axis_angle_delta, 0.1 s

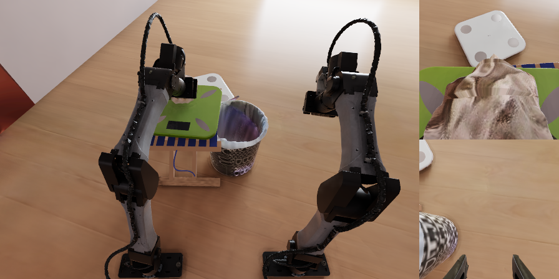R 404 -305 309, 55 -6 -83, -18 -98 -5, 47. L 501 127 326, 71 -10 -70, -12 -99 2, 76. Camera -128 26 830, 62 1 -78, -1 -100 -2

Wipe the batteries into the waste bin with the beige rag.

right position: 0.0 0.0 0.0; gripper: 4.8
left position: 4.0 6.1 2.1; rotation: -0.01 -0.43 -0.90 11.5; gripper: 7.1
